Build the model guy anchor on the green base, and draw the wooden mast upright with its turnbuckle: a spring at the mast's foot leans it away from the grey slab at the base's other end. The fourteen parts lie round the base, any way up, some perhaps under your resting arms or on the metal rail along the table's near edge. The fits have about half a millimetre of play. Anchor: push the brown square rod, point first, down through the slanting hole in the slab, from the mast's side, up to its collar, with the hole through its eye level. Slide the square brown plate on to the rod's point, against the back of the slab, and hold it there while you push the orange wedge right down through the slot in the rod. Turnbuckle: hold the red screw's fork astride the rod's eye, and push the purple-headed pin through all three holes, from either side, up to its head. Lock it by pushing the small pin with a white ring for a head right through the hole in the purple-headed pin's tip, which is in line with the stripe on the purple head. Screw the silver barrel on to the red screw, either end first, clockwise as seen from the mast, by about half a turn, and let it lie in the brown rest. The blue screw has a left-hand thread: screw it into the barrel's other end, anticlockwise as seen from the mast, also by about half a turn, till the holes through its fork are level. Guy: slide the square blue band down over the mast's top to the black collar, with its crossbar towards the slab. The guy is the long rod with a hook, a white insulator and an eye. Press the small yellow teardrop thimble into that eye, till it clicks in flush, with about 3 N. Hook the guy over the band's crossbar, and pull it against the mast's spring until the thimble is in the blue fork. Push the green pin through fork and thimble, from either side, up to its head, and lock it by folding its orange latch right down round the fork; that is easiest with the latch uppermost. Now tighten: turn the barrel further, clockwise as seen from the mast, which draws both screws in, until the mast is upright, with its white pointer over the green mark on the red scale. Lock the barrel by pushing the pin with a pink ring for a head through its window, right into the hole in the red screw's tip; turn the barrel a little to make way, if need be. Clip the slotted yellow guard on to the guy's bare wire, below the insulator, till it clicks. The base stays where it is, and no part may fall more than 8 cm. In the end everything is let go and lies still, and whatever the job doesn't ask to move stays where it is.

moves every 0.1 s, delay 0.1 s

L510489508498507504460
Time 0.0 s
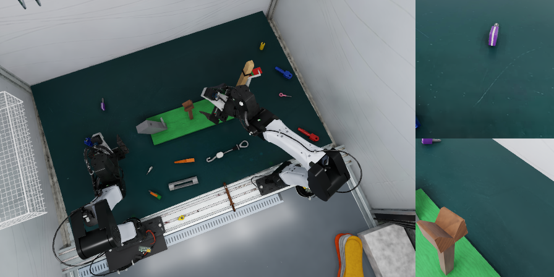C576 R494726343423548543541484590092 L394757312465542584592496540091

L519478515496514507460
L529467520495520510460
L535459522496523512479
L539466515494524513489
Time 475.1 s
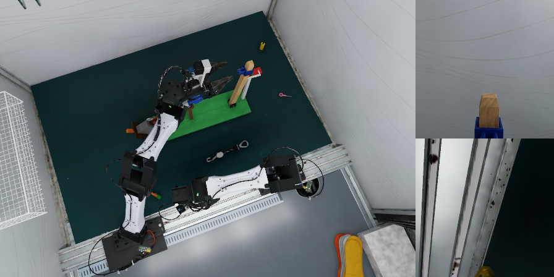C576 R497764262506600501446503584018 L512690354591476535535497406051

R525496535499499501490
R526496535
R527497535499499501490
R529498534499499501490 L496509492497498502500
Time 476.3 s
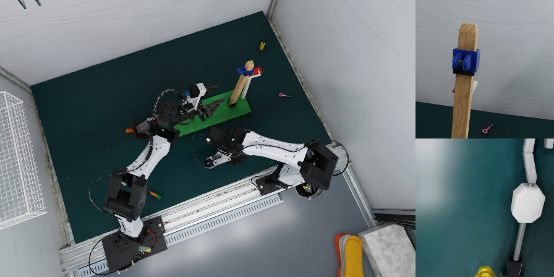C576 R522761298503600499456502590018 L505705339588492547546489412051

R527505525500500504490 L489523466505495510500
R524505521500499504490 L490523464506496510500
R521505517501499504490 L491522464507496510500
R516505513500499504490 L492523464507497511500
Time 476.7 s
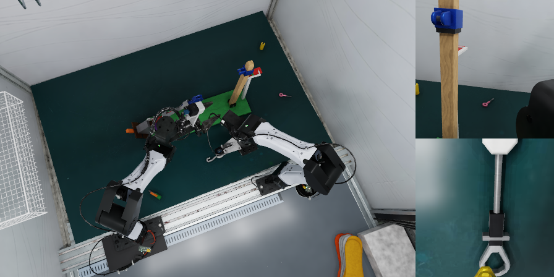C576 R531762308501600499461501592018 L502714328586500551551495414051

R512505509500499504490 L493523465508497511500
R509504506500499503490 L493523466509498511500
R506504502500499503490 L495525466509498512500
R503503499 L496527466509498512500
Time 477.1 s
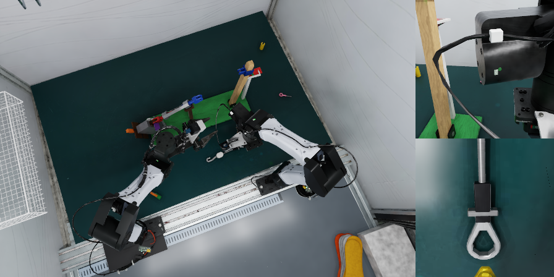C576 R536762312499600500462500592018 L500722316585507553553505415051

R501503497 L497525466509499512500
R500502497 L499526468508499513500
R501503497 L501526470508499513500
R501502497 L502528470507499514500
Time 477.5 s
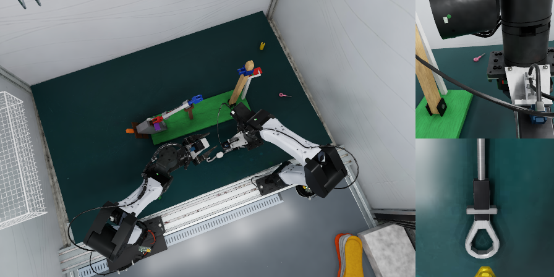C576 R536762312498600500460499592018 L500731305583515553551516416051

R500502498 L504534471505498515500
R500502498 L505536473503497516500
R501502498 L506536475502497515500
R501502498 L507537477501496516500
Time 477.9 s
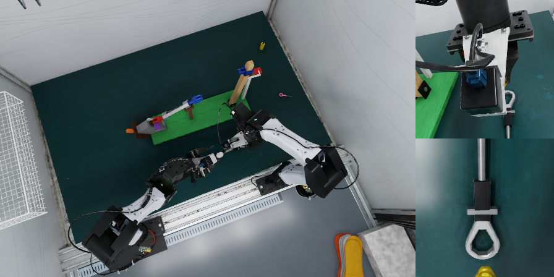C576 R536763312497600500460499592018 L504740295581525554548526416051

R501501498 L507539479500495516500
R501501498 L507539481499494516500
R501501498 L501536487498494514500
R501501498 L499534490498494513500
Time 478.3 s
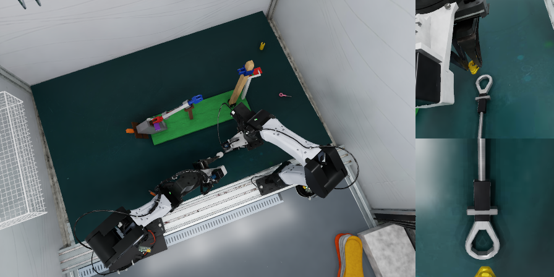C576 R536763312497600500460499592018 L510748287576534555545533417051

R501501498 L499529491498494511500
R501501498 L501528490498495510500
L502524490498496509500
L501519494498496507500
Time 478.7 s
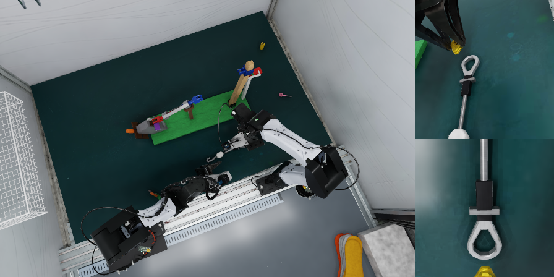C576 R536763312497600500461499592018 L511755283570542557544538418051

L500514498498496505500
L501511499499497504500
L502511498499497503500
L503512495498498504500
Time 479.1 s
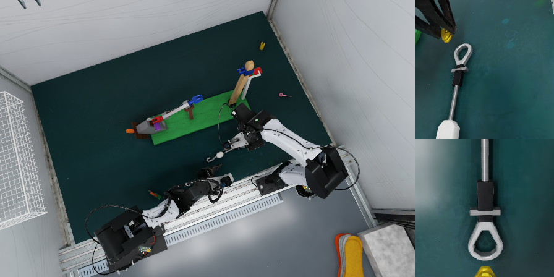C576 R536763312497600499461499592018 L512758282566546559544540419051

L504512495498498504500
L503509497498498503500
L501508499498498502500
L500507500
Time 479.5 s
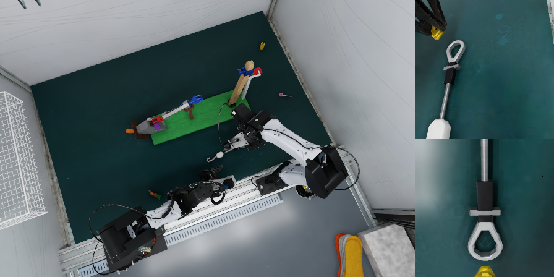C576 R536763312497600499461499592018 L513760280565548559543541420051

L500507499
L501506499
L501506499
L501506499
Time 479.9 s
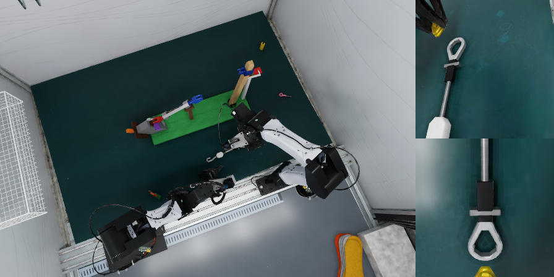C576 R536763312497600499461499592018 L513760280564549560544541420051

L501505499
L501505499
L501505499
L501505499
L501505499
L501504499
L501503499
L501503499
L501503499
L501503499
L501503499
L501503499
L501503500
L501503500
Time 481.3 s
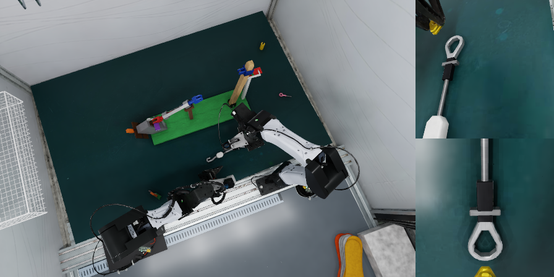C576 R536763312497600499461499592018 L513761280563549559544541420051

hold
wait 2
R499502500500502498490
R498503500501504496490
R498507501501504496490
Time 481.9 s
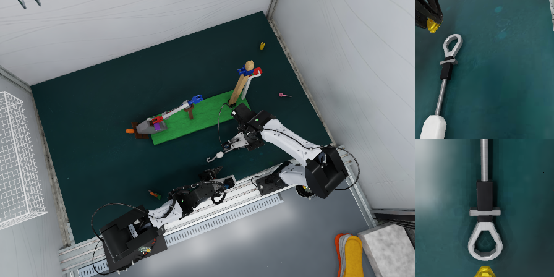C576 R536763312497600500461499592018 L513761280563550559544540420051

R499512501501503496490
R499515502500502497490
R500515501
R499513502
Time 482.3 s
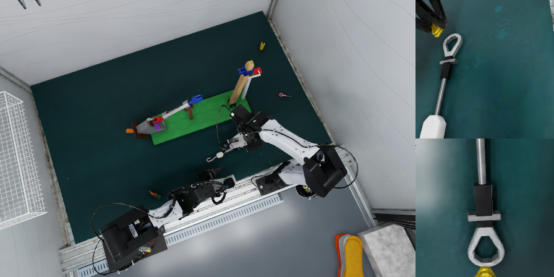C576 R536765312499600500464500593018 L513762280563550559544540420051

R498512502
R498512502
R498513501
R499510501
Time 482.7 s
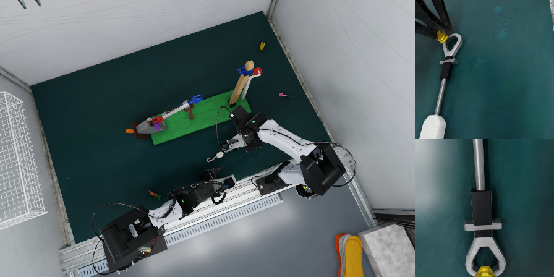C576 R536768312498600500465500594018 L513762280563550559544540420051

R499507501
R499504501
R499504501
R500504500
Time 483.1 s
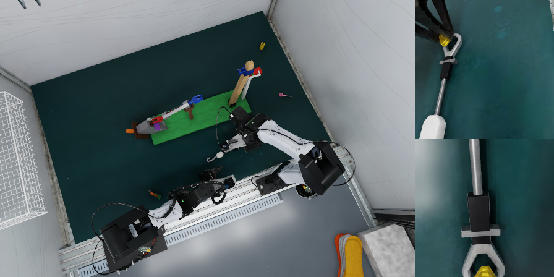C576 R536770312498600500465499594018 L513762280563550559544540420051

R500504500
R500504499
R500504499
R501504499
R501504499
R501504499
R500504500
R500504500
R500503500
hold
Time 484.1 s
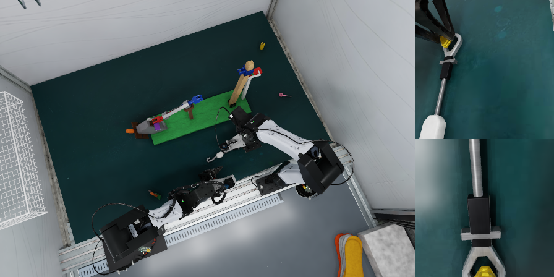C576 R536770312499600500465500594018 L513762280563550559544540420051

hold
hold
hold
hold
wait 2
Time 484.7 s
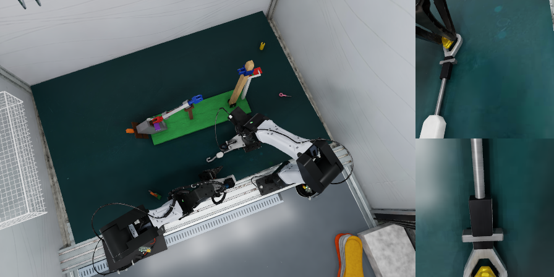C576 R536771312500600500464500593018 L513762280563550559544540420051

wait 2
R499501500
R499502500
R500502500
hold
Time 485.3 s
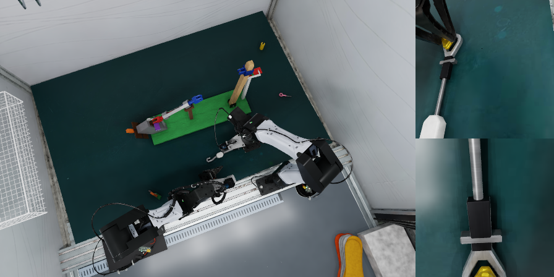C576 R535771312500600500464500593018 L513762280563550559544540420051

R501502499
R501502499
R501502499
R502502499
R502501499
R502501498
R502501498
R502501498
R502501498
R502501498
R502501498
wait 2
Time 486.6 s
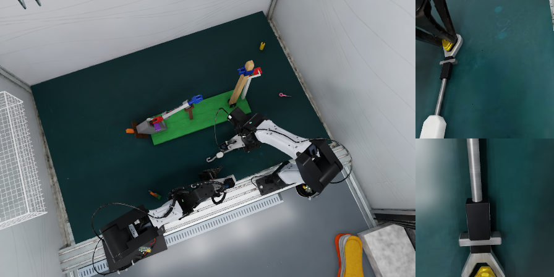C576 R535771312500600500464500593018 L513762280563550559544540420051

hold
hold
R501500501
R501500502499500501490
R501500502
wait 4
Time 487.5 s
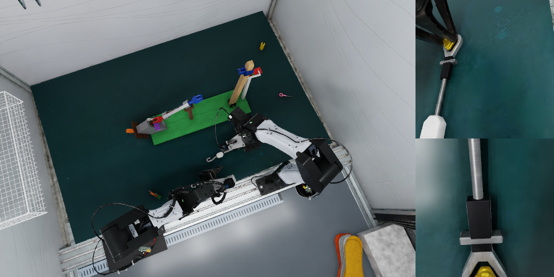C576 R536771312500600500465500594018 L513762280563550559544540420051

hold
hold
hold
hold
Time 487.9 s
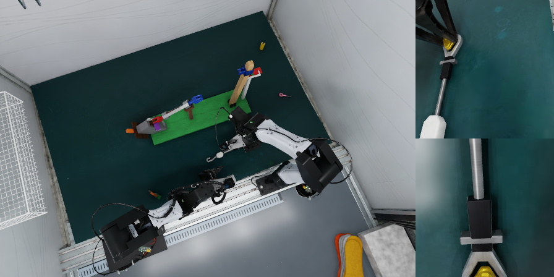C576 R536771312500600499464501593018 L513762280563550559544540420051

hold
R500499501499501501490
hold
hold
hold
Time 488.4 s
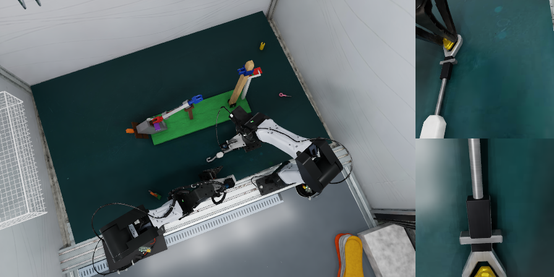C576 R536771312499600498465501594018 L513762280563550559544540420051

hold
hold
R499501500
R499502500
R499502500
R499502500
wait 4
R500502500
R500502501
R501502501
R501502501
R501502501
R501502500
R500502500
R501502500
R501502500
R501502501
R501502501
R501502501
R501502500
R500502500
R501502500
R501502501
R501502501
R501502500
R500502500
R501502500
R501502501
R501502501
R501502501
R501502500
R501502500
R501502500
R501502500
R500500500
R500498500
R500498500500500500517
R500498500500500500517
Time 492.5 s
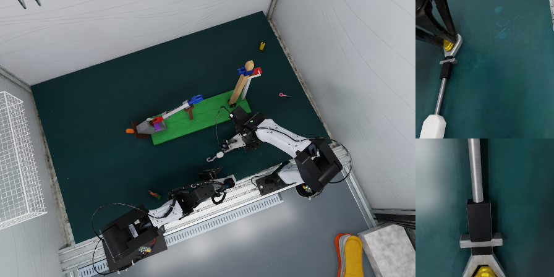C576 R536772312498600498465501594019 L513762280563550559544540420051

R500498500500500500515
R500498500
R500498500
R500498500
R503493501
R505489502500501500500
R507485502
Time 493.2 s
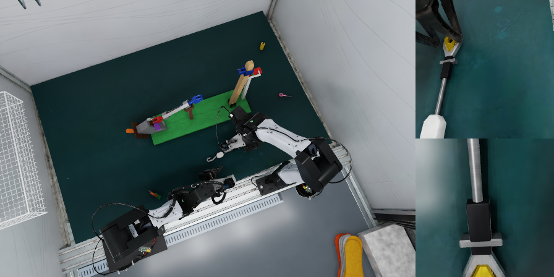C576 R536772312498600498465502594034 L513762280563550559544540420051

R507482503
R506484502
R504489500
R503493499
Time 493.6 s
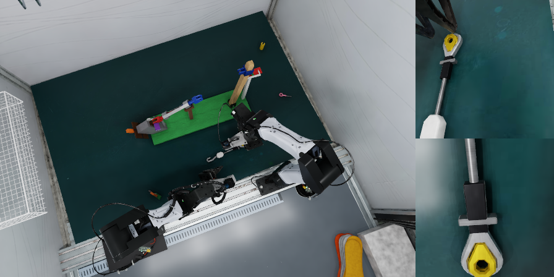C576 R537768313498600498466502594034 L513762280563550559544540420051

R502494499
R501494500
R501494500
R501494501
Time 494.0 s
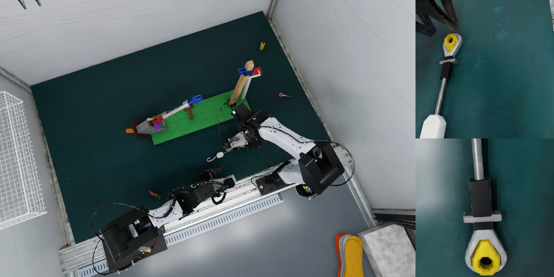C576 R538768313499600497466503594034 L513762280563550559544540420051

R500494501
R500494501
R500494501
R500494501
R500494501
R500495501
R500497501
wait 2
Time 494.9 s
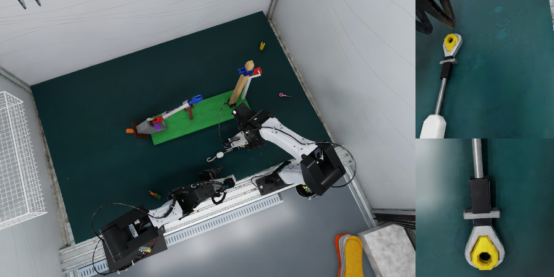C576 R537767313498600498465501594034 L513762280563550559544540420051

hold
R501500500501501500474
R501500500501501500473
R500500500501501500487
